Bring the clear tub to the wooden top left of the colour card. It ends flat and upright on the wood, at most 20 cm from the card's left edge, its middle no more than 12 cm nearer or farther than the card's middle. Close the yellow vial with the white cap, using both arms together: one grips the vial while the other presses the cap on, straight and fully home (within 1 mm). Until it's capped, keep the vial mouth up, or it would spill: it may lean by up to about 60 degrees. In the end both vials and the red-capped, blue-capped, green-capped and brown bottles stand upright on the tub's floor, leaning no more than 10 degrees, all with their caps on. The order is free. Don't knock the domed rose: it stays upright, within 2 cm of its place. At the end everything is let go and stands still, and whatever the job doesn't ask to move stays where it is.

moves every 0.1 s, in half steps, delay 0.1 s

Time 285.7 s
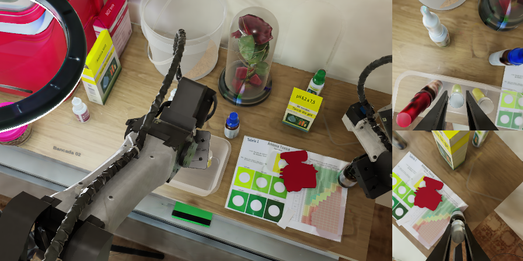C562 R572681324480590538589500545022 L495686337506591541599499487032

R500498500500500500491
hold
R503488492496500498490 L497492492496500502500
R508478485492500497490 L494482485494500503500
R498454486492498497490 L492452483492500503500
R487430488494496499490 L495416487494500503500
R451420502500488502490 L498390496502502498500
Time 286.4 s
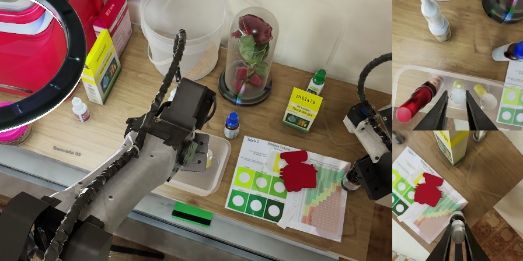C562 R573680322482592535589500545022 L494686334504593537599501487032

R423424507502480504490 L496380496508504497500
R383440503496470502490 L483396472511506495500
R363454502490466499490 L475412457513510495500
R347458501490466499490 L452426424513512495507
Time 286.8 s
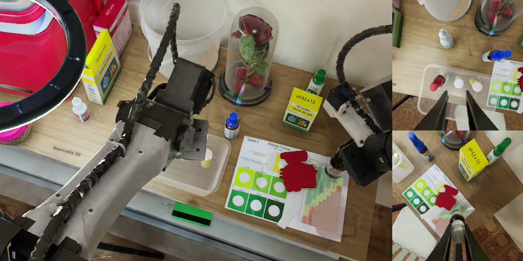C562 R559669325477592533583500557022 L493673334506591540599500487032

R343456500492468499490 L437436398512516497507
R341450496496470502490 L428436387515516496508
R342448494500472502490 L428434389519518496500
R346454488502474504490 L437442400519516496505
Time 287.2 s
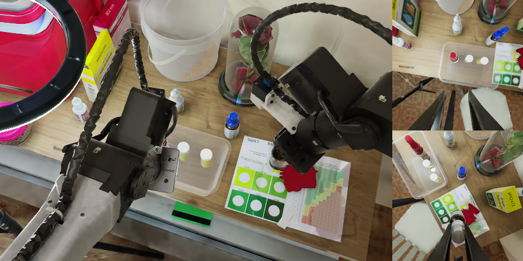C562 R533663326472592526569501572022 L481665318508589545598500482042

R349460487504474504490 L446454407517514496500
R364480489502478502490 L460466425512512497500
R376494492502482502490 L467474438510510497500
R404508493500486500490 L479480457508508499500
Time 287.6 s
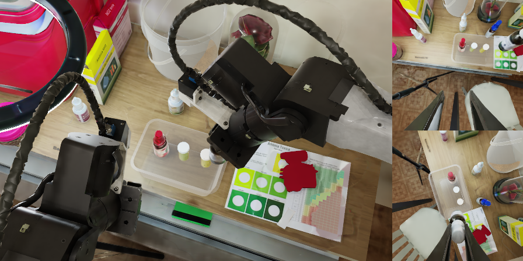C562 R507658326465591524558501582022 L471658305511584553598500479045

R422514495500488500490 L488486468506506499500
R444508496500492500490 L496490479504506498500
R458502495502494500490 L502492486
R474494495 L503492490
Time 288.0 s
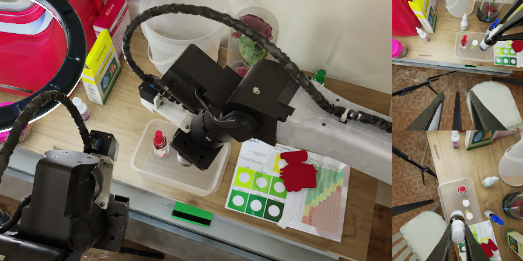C562 R496661326464591522553501585022 L468656301512583555598501478045

R485492494 L503490492
R489492495 L503490492
R489494495 L503490492
R489494495 L503492492
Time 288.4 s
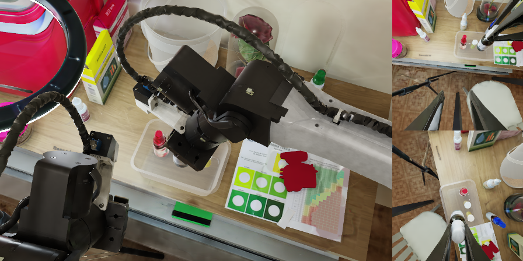C562 R494661326464591522553501585022 L468656301512583555597501477045

R489492495 L502494496
R490494497
R494498497
hold
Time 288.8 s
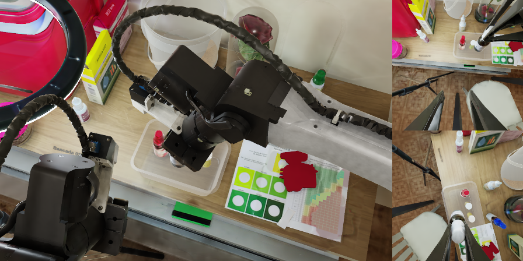C562 R493660325463590522552501586022 L469655300514582556597500476045

hold
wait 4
R491510505502500504490
R485520510503500508490
R483550512505500509490
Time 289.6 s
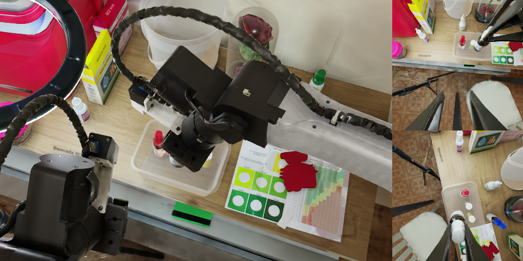C562 R493661325463590522552500586022 L469655300514582556597500476045

R483576510503500506490
R489584509
R489576509504500504490
R491558507502500504490
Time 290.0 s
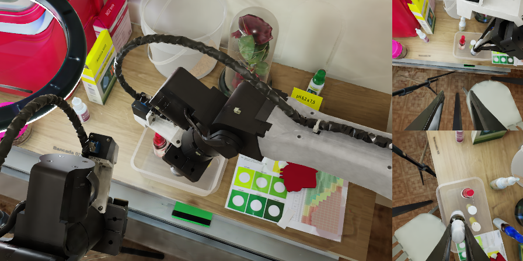C562 R493673325464591521552500586022 L469655300514582556597500476045

R495542506500500502490
R498522504
R498512504
R500508502
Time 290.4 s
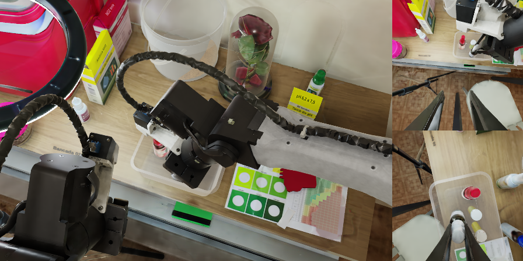C562 R492679326464591521552500586022 L469655300514582555597500476045

R500510502
R502510500
R502510500
R502508500
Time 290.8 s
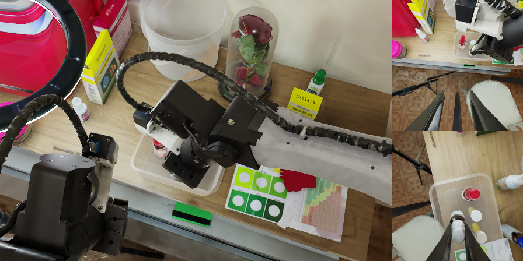C562 R492679326463591522552500586022 L469655300514582555597500476045

hold
hold
hold
hold
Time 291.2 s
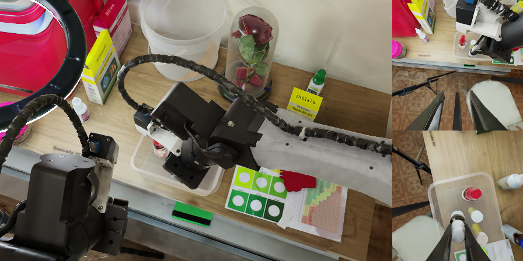C562 R492680326463590522552500586022 L469655300514582555597500476045

hold
R500500500500500500514
R500500500500500500511
R500500498500500500507
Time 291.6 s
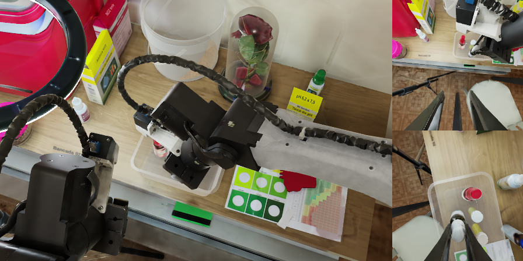C562 R492680326463590522552500586029 L469655300514582555597500476045

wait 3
R508488497498500498500
R513478493497500494500
R516452500496500496500
R513426512498500500500
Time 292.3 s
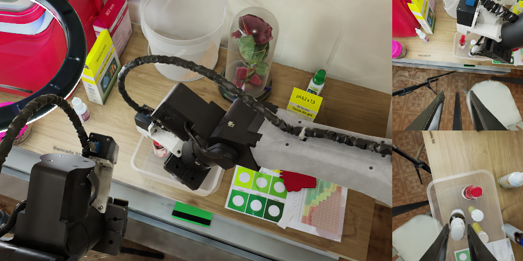C562 R493680325465591521552500586032 L469655300514582555597500476045

R521414545499500508500 L509500507500506500500
R536418573500500514500 L520500514498514502500
R564430588498498516500 L540502535496528504500
R578434589498494516500 L561502551493540505500
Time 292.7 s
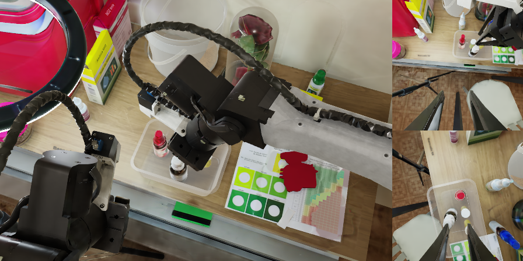C562 R496672333462590520552503585032 L469656301514583553597501474045

R586430556500486514506 L587508570491554507500
R590430526501478512506 L601512582489562507500
R612430505506480505506 L610516591487568507500
R631430503508486499500 L612518591487572507500
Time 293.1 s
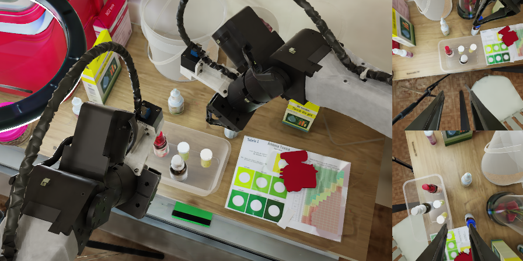C562 R511668345458589518551506586038 L482658314521588543588502452045

R649430521511502493500 L613522583487574507500
R654426540515512492500 L612526573487574507500
R649436555515520490500 L605528564489566505500
R646450563514522487500 L598530558490560503500
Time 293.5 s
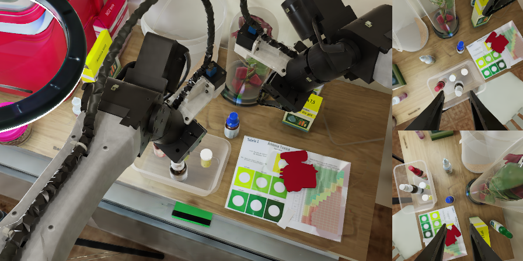C562 R533659351461589524554501584040 L500661334530590531567503426045

R627480569509518491506 L583536546490550501500
R608498573507514493506 L572540536488542499500
R576522573502506498500 L556542521488532499500
R552550570498500502500 L549540514488526499500
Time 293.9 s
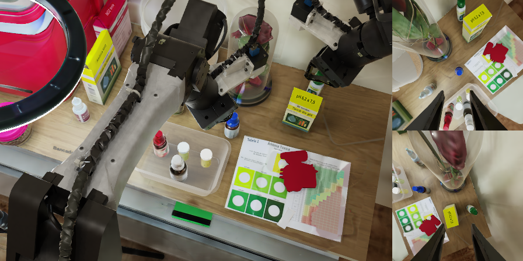C562 R554657363468589532564495577046 L513665347536590524549504413045

R528566558494494503500 L536532502488520499500
R517564544491492505500 L529524497490514499500
R507536531495494506500 L518520486490510499500
R501512526501496506500 L510516481490508499500
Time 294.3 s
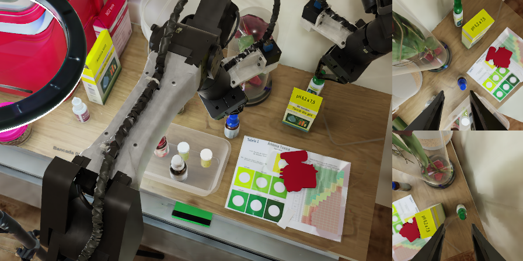C562 R561670370469592526564499577046 L518668352538590522542504409045

R498494518503498506500 L510516479490506499500
R496486516503498506500 L510516481490506499500
R497488512504498504500 L510516481490506499500
R499490510 L508516481490506499500
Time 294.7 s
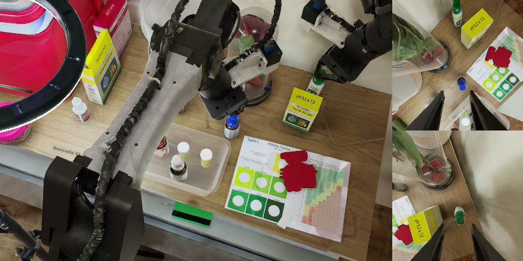C562 R561671372468591526563500577046 L518669352538590521541504409045

R499492508 L508514483490504499500
R499492506 L505510489494502499500
R499492506 L503506494
R500494504
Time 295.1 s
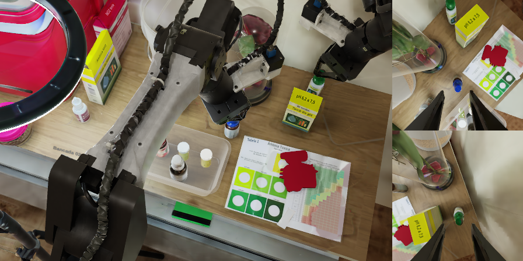C562 R561671373467591527563500578046 L519670349538591517540500408045

hold
hold
hold
hold
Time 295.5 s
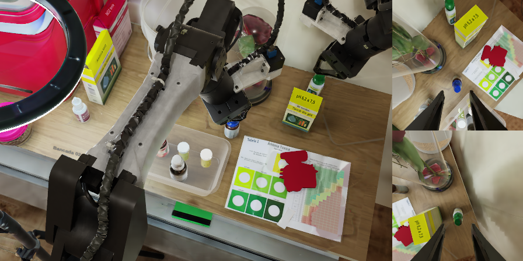C562 R561670373466590527563500578046 L519670349539591516539500408045

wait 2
L501512506502500498500
L505520513506500497500
L505538513506500497500
L503548512506500497500
L501536508504500496500
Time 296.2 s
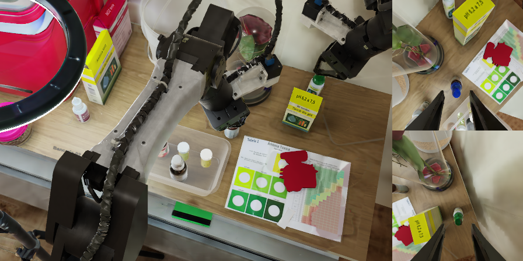C562 R561670373467590527563500578046 L519677349538591515539499408045

L501520506504500498500
L503500510504500496500
L503494510
L501494508
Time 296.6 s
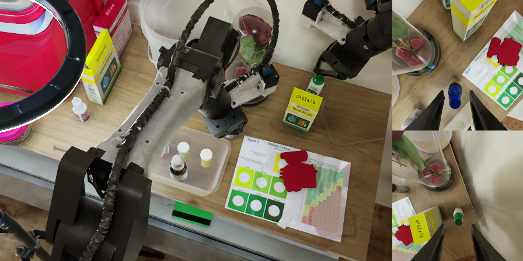C562 R561670373467590527563500578046 L519682348538591515539498408045

L501494506
L499494506
L499494506
L499496506
L502496504
L502496502
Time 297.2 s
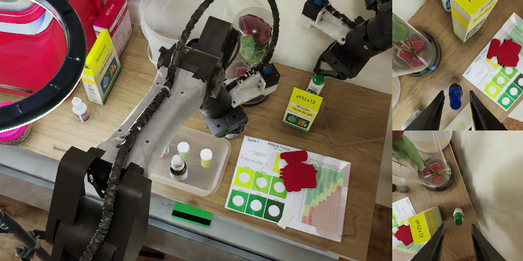C562 R561670373467590527563500578046 L519682349539591515539499408045

hold
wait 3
L500498502502500500467
L500498502502500500467
L500498502502500500483
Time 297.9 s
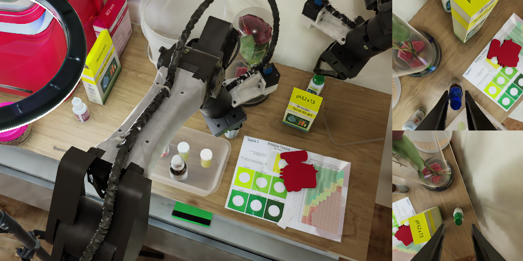C562 R561670373467590527563500578046 L520681349539591515539499408026

L498498500500500500491
L498498500500500500491
L498498500500500500491
L497488494498498502490
L493476487494498503490
L494440495500492502490
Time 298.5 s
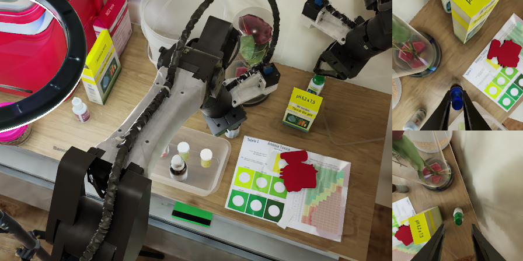C562 R561670373467590527563500578046 L519681349539591515539499408022

L495404507510488501490
L490386513522474499490
L481374512530460497490
L458386493523444497490
